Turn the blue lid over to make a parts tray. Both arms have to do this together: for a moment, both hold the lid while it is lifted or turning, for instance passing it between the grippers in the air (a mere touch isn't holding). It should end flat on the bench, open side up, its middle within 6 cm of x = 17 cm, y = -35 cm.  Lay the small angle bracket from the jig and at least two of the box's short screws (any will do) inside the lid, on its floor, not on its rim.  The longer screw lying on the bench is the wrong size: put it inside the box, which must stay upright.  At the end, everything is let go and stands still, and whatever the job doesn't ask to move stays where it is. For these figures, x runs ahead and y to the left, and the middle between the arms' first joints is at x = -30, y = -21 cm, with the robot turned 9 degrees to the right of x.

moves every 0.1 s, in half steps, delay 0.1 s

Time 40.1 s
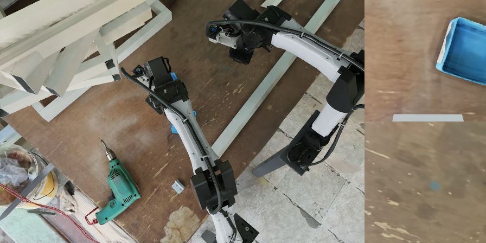C574 R543745376483597515537492593009 L485754347485593533571487569033

L517522562501542518500
L518522553500534515500
L518520547501526510500
L517520541502520508500
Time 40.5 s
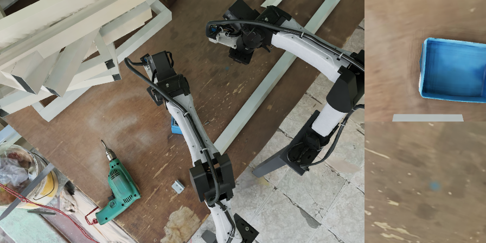C574 R543745376483597515537492593009 L486757354485592537583491556033

L517518537502516506500
L519518536502514506500
L519518534501514504500
L519518534501512504500
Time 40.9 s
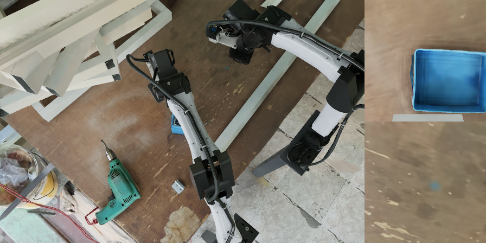C574 R543745376483597515537492593009 L487758357485591539585493551033

L518518532501510504500
L518516530501510504500
L518512526501508502500
L515510523501508502500
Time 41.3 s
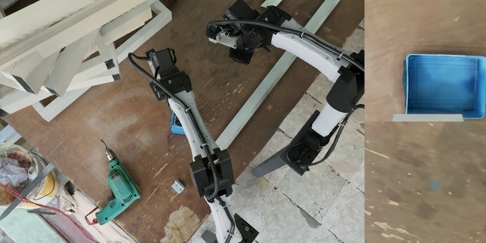C574 R543745376483597515537492593009 L488759358485591539586493550033

L513510521501508502500
L515512521501508502500
L515512521501506502500
L514512519501506502500
L514512519499506502500
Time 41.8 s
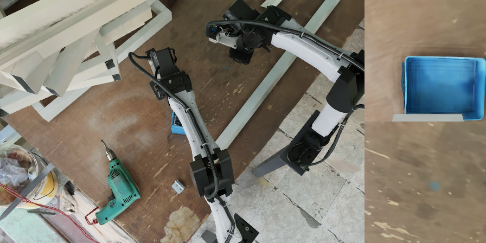C574 R543745376483597515537492593009 L488759359485591540587493549033

L514512519499506502500
L514512519499506502500
L515514516499506502500
L515514516498506501500
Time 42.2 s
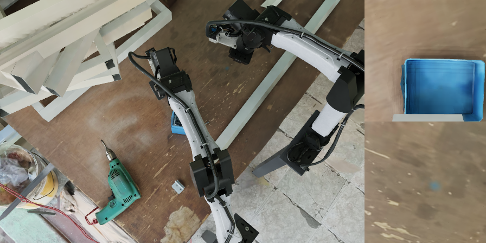C574 R543745376483597515537492593009 L487759359484590540587493549033

L515514516498506501500
L515514516498506501500
L515514516498506501500
L515514516498506501500
L515514516498506501500
L515514516498506501500
L514514512498506501500
L509508508
L503502503
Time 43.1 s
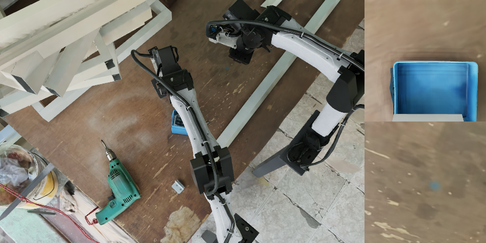C574 R543745376483597515537492593009 L489761361485591540588493548033

hold
hold
L498506509
L499516517502502501500
L501542525501504502500
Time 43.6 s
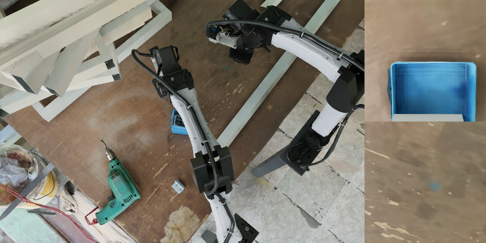C574 R543745376483597515537492593009 L489761361485591540588493547033

L503562530
L506578521494504500500
L505580511489504499500
L501564504491502498500
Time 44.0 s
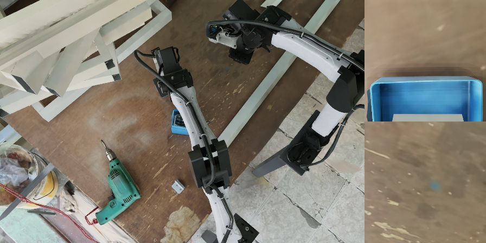C574 R543745376483597515537492593009 L490772365487592538589494546033

L499546502494500500500
L497522505
L497508505
L498500507501500502514
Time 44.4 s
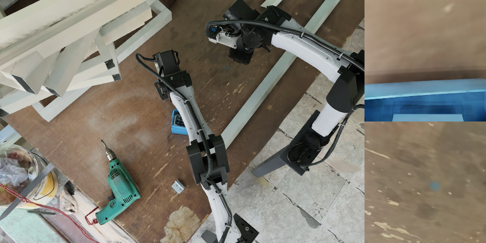C574 R543745376483597515537492593009 L491780364488594533589495545033

L497500505501500502512
L497500505501500502507
hold
hold
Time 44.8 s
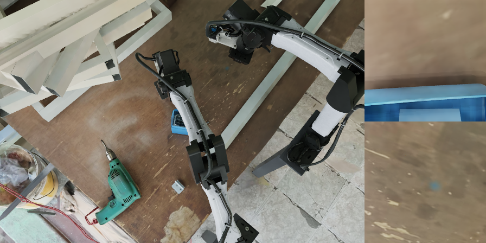C574 R543745376483597515537492593009 L490779365488593534589495545044

hold
L499490502502500501500
L499476502505500503500
L498446507509500503500
L497418509516500505500
L497404511519500507500
L496378507523500508500
L495356504526500509500
L496360499526498509500
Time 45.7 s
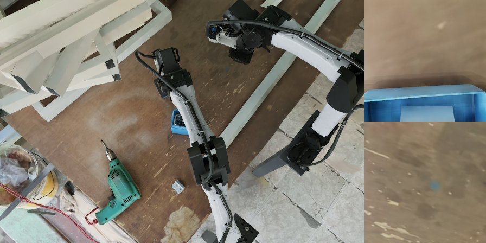C574 R543745376483597515537492593009 L490773366487591538589494545044

L491380471519496509500
L487404443512492507500
L486428440507492504500
R492500494500498500500 L481438431506488505500
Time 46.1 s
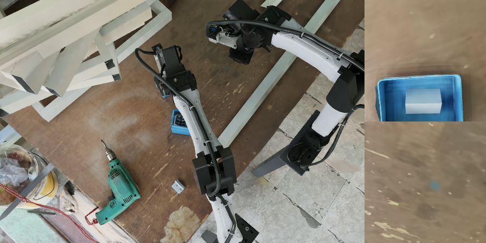C574 R543745376483597515537492593009 L491759363484588545589493545044

R486500488499496502500 L471448417503486503500
R481500485497496503500 L464452402501482504500
R480500483497496503500 L464452423504484505500
R468502470494494506500 L468452422504484505500
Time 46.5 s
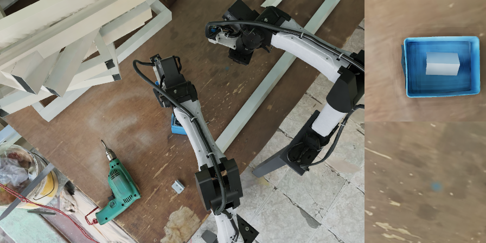C574 R543745375483597515537492593009 L490755352483589543588494548044

R453502456491492511500 L470456415502484506500
R441504443485490513500 L468460401499482504500
R451506450486492510500 L467458420502482506500
R452506444485490511500 L471460417502484506500
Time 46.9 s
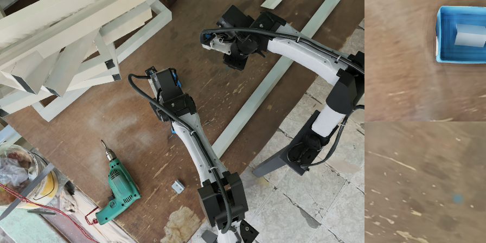C574 R537745370479597511533496594009 L487752340481590540585495553044

R445508437483490512500 L475466409499484504500
R437510423479488513500 L472468396497482505500
R449512436480490510500 L474468414499484504500
R453514435481490508500 L476468413499484504500
